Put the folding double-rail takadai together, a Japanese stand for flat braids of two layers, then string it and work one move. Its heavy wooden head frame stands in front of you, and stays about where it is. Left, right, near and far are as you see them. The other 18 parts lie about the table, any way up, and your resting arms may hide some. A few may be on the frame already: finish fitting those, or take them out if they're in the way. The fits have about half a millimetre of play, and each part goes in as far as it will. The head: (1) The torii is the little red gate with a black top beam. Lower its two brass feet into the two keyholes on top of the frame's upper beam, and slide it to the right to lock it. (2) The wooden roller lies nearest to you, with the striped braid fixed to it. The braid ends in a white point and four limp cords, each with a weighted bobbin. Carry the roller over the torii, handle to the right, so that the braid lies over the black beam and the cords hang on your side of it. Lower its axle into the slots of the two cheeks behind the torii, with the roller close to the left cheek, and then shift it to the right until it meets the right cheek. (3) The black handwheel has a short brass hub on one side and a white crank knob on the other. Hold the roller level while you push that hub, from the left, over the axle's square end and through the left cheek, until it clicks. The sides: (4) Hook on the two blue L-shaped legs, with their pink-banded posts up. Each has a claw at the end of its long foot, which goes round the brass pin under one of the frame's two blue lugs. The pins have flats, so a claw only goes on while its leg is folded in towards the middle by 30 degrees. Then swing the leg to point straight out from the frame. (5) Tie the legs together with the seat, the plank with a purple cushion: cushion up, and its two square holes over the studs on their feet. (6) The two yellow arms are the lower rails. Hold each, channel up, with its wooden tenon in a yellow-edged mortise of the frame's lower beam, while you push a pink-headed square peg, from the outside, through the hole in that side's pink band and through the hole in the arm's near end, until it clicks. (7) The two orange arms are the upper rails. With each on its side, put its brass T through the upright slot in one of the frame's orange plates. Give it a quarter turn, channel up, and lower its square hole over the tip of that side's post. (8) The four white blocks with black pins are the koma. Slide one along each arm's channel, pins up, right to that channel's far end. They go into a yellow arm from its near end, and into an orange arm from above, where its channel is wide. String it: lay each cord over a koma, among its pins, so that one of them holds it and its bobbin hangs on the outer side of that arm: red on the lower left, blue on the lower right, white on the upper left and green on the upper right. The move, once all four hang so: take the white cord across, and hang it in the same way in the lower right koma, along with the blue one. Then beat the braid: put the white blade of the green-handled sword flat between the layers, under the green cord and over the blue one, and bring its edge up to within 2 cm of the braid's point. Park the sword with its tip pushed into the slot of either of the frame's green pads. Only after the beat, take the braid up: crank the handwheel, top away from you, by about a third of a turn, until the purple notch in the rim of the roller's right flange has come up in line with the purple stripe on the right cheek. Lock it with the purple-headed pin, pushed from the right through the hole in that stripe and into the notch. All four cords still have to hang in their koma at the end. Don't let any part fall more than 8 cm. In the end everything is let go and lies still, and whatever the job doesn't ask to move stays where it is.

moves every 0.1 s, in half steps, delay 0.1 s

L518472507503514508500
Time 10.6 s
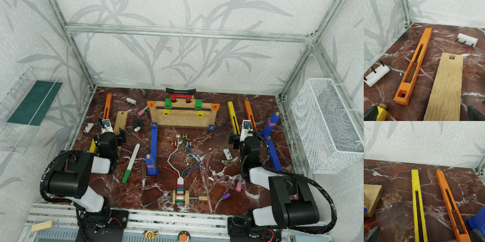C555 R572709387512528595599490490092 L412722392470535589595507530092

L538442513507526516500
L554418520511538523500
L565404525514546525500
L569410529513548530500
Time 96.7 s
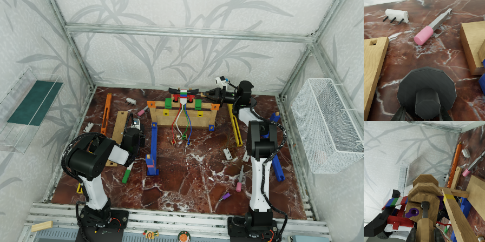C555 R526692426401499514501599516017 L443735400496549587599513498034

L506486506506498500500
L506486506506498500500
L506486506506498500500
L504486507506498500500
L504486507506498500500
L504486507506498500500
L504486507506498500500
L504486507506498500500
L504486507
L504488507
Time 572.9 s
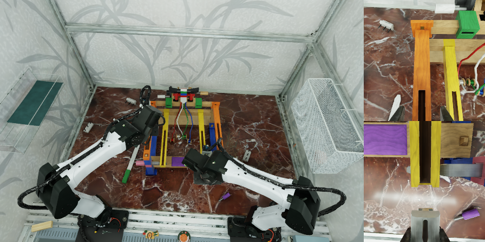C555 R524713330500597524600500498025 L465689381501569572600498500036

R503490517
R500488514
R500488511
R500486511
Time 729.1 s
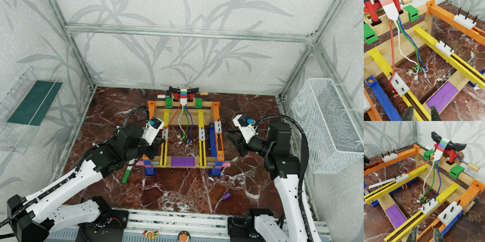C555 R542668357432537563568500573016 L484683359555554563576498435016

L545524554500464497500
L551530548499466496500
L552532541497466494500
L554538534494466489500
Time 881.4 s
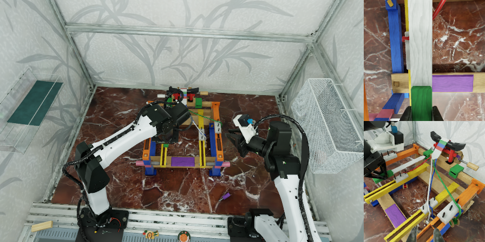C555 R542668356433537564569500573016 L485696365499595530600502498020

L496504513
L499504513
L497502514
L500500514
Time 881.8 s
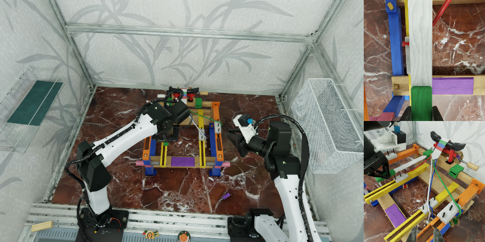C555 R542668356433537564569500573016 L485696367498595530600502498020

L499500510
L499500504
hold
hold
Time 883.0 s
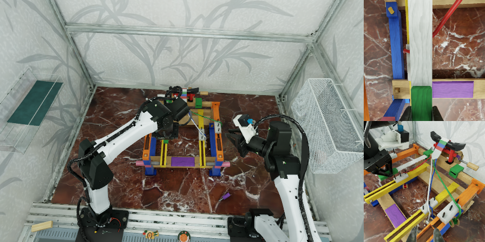C555 R542668356433537564569500573016 L484696369499595530600502498020

L500498511
L499498513
L499498513
L499498513
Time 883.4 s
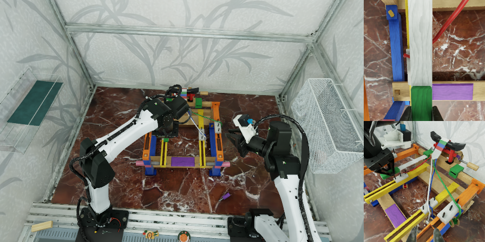C555 R542668356433537564569500573016 L484696371499596529600502498020

L499498513
L499498513
L500498508
L500498506
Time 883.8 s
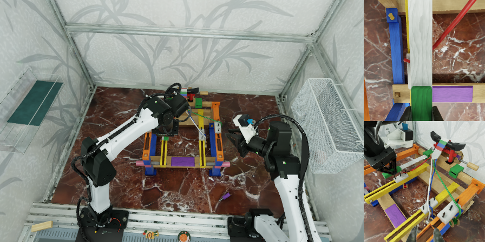C555 R542668356433537564569500573016 L484696373499596529600502498020

L499498501
L499500501
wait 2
L497500506
L497498508
L499498513
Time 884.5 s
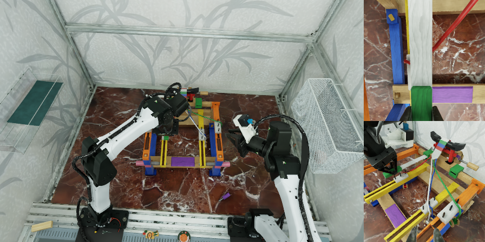C555 R542668356433537564569500573016 L484696373499596529600502498020

L500498514
L499500516
L499500518
L502500521
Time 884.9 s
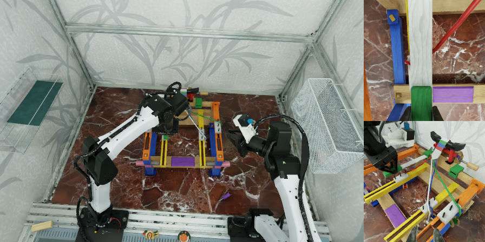C555 R542668356433537564569500573016 L484696373498596528600503497020

L500502525
L502502524
L500500500500500500490
hold
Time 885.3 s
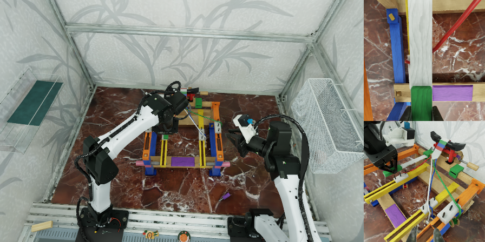C555 R542668356433537564569500573016 L484695373499596527600502497020

hold
hold
R503510477499488493527 L499504501
R505520455496474484527 L499508501
R510536433491462480515 L499508501500500500515
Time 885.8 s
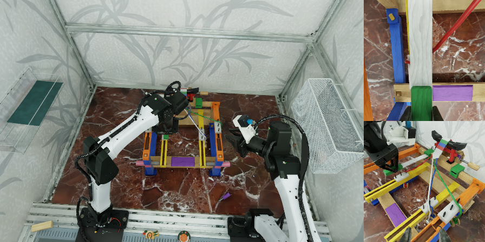C555 R543670355432540562566498575042 L484695373499596527600502497020

R510544419490456479500 L499508501500500500515
R503546424490460484500 L499508501500500500514
R498556419489460486500 L497508497
R497560418490460487500 L496510496
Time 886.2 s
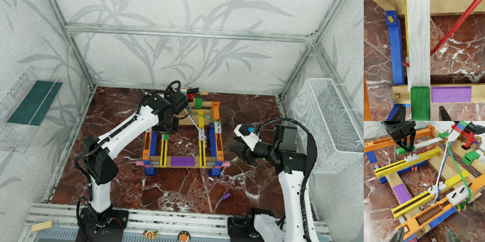C555 R546676347428549549554494584042 L485695374500596528600501497034

R500560421489462489500 L496506496
R501570422489462489500 L496484490507500501500
R500578424487462490500 L497464486513500501500
R500584424484462490500 L497446480518500501500
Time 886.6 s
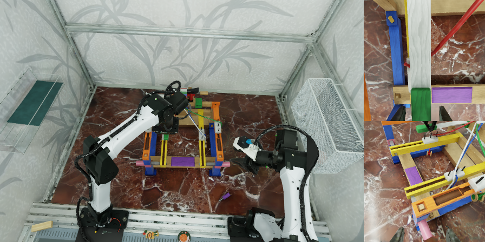C555 R548686339427558537539491592042 L484695374498596529600503497034

R500586429486464489500 L498428479523498497500
R501588434486464486500 L497418480524494493500
R504590436486466483500 L493414484523490491500
R504592439487466482500 L490430501514480486500
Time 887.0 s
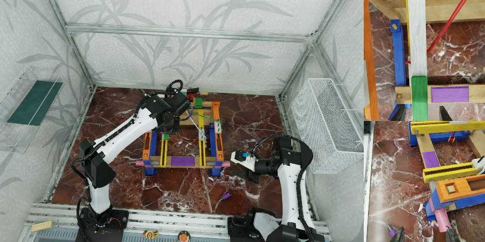C555 R548698332426564523522490597042 L485687373500592539600502497034

R505594441486468480500 L490448516506472483500
R505586446487470482500 L492466520499470482500
R503586449487468482500 L489482526491466477500
R501586448489466480500 L490498524484462476500
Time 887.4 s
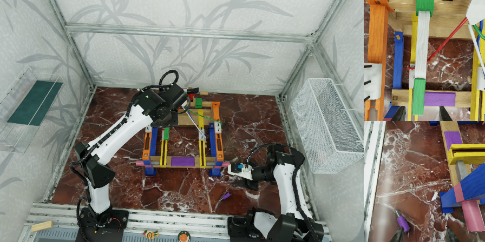C555 R549712326430571512508492599042 L484678377504590544599492509034

R500566455487474484500 L494504511483472480500
R501554459489480486500 L494500511483468477500
R500548463487482487500 L494496511484466473500
R498544462486484489500 L489492520483460469500
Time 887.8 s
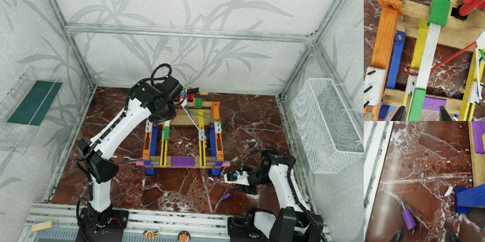C555 R549721323436576504496491600042 L482677382506591541595482525034

R498538462484486493500 L485494521483456466500
R500524466486490494500 L486496520481456465500
R498518467486494497500 L486498517481456465500
R498512467486494497500 L487498521483456463493
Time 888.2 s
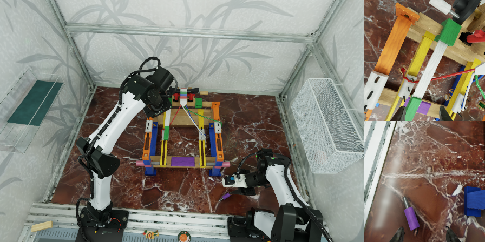C555 R549724322438579501490492599042 L478676388511592539583470546034

R498510467484496499500 L486498523484456462493
R497508466483496500500 L486500526487456462500
R497508466483498500500 L489498531490456459500
R497506466483498500500 L490500538494458458500
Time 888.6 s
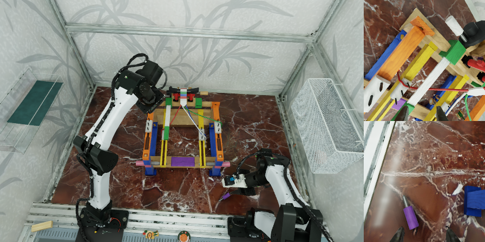C555 R550725322439579501490491599042 L473675392516592537568463563028

R497506466483498500500 L489500540497460455500
R497506466483498500500 L492496542501462453500
R496506467483498500500 L495482542505462452500
R494506466483498500500 L502472547510466450500
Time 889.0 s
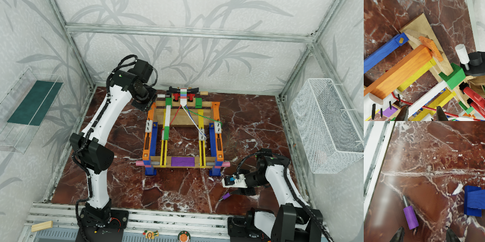C555 R550725322439579500490491599042 L467681400522590537543457579028

R496504467484498501500 L506472548511468452500
R497504469484498501500 L513478549508470455500
R497504472484500501500 L516480549507470456500
R497504472484500501500 L523484551507472459500
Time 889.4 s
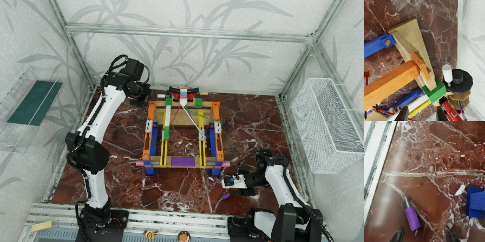C555 R549725321439579500489492599042 L465681408530585544521449583028

R497504472484500501500 L526494548504476462500
R497502472484500501500 L526498539503482469500
R497502472484500501500 L527506532501488476500
R497502472484500501500 L527516527500494483500
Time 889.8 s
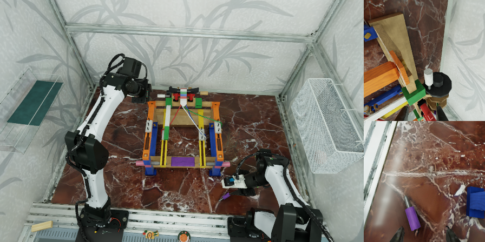C555 R549725321439579500489492599042 L466680413534579550505445583028

R497502472484500501500 L526522523497496486500
R497502472484500501500 L524522518497498489500
R497502475486500500500 L524516513499500490500
R499502482490500501500 L524514510499502490500
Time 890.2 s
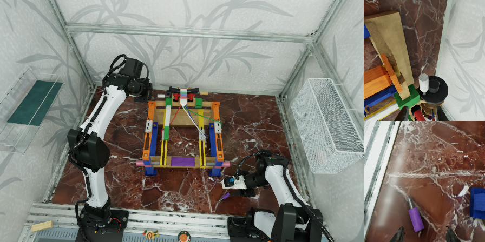C555 R549725319439579497489496599042 L467683416534579551502445584028

R500502489494500500500 L524514510499502490500
R500502492 L523514508499502490500
R500500494 L524514507497502492500
R501500496 L523512506497502492500
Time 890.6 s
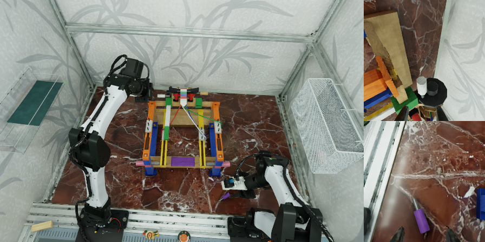C555 R549726318439579495489497599042 L468684417534579551501445584028

L521510504500502492500
L518504504500502492500
L520502503500502492500
L518498501500502492500
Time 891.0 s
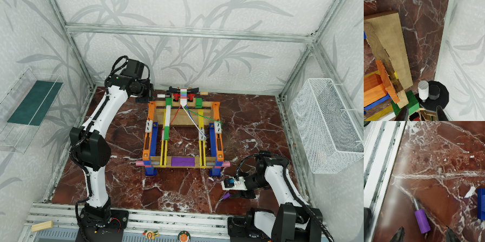C555 R549726318439579495489498599042 L468685418534579551501446584028

L518498501500502492500
L518498501500502492500
L518498501500502492500
L518498501500502492500
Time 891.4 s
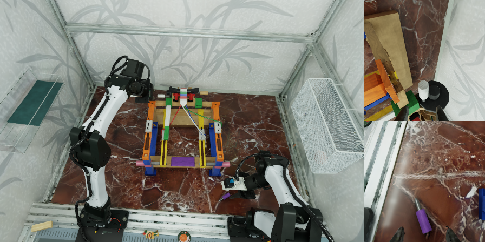C555 R549726318439579494489498599042 L468685418535579551500446584028

L517498500501502493500
L514500500500502494500
L510502499
L507502499
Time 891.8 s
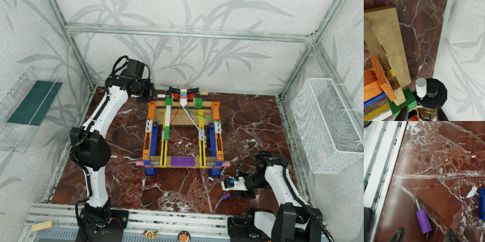C555 R549726318439579494489498599042 L469685418537578551499445584028

L504502499
L504502499
L504502499
L504502499
L504502499
L504502499
L504502499
L504502499
L504502499
L504502499
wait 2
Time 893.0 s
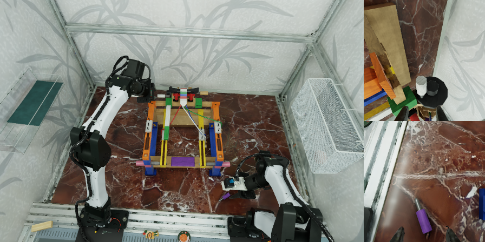C555 R549726318439579494489499599042 L470685418538577551499445584028

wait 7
R499516501 L506510506
R500532503500504500500 L511522511
R501546504500508500500 L516530515
R504550510503510500500 L516532518
R506534517507508499500 L510522516
R504530521507508499500 L506514514
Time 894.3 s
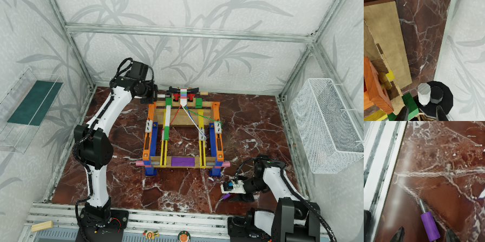C555 R549733316438578493490501600042 L473690420538578549500447585028

R503528520507506499500 L503508511
R503526514504506499500 L501506510
R501524513504506499500 L501510510
R503520514506506500500 L501514510
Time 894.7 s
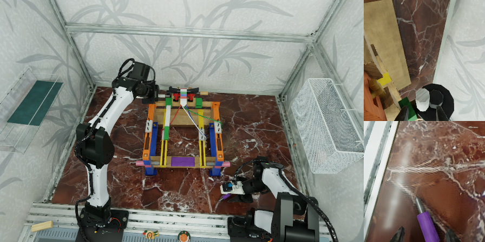C555 R549736317439579495491500600042 L474691421539577550500446584028

R503520511503506500500 L501514510
R501520510 L500514511
R501520510 L500512511
R501518510 L500510511
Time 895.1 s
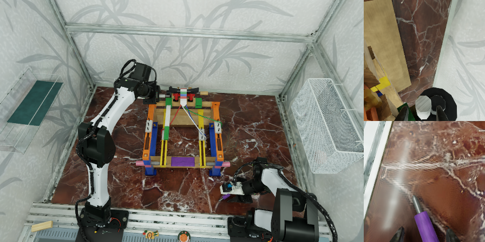C555 R550739317439579495492500600042 L475693423539577550500446584028

R500512508 L499508507
R501508510 L497504506
R500504508 L496504501
R500504508 L496504501
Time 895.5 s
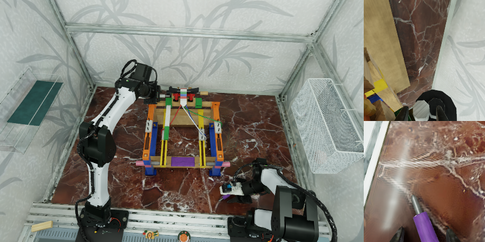C555 R550740317439579495492500600042 L476694423539577550499445584028

R500504508 L496504501
R500504508 L496504501
R500504508 L494504503
R500504508 L496504501
R500504508 L496504501
R501504507 L494502500
